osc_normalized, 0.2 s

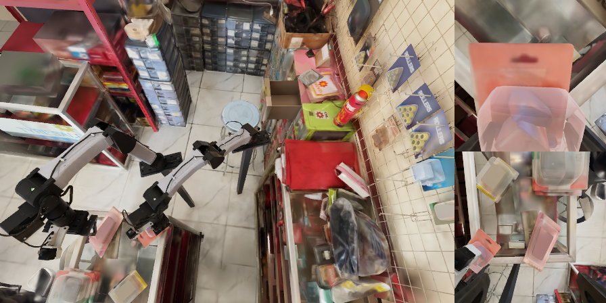R 273 -480 535, 31 -11 -94, -35 -94 0, 92. L 279 -293 336, 13 -33 -93, -89 -46 4, 73. Camera 466 -26 1313, -39 11 -91, 28 96 0

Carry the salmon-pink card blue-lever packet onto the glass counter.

[0.000, 0.000, 0.000, 0.000, 0.000, 0.000, -1.00, 0.013, -0.027, -0.055, -0.002, 0.004, -0.004, -0.48]
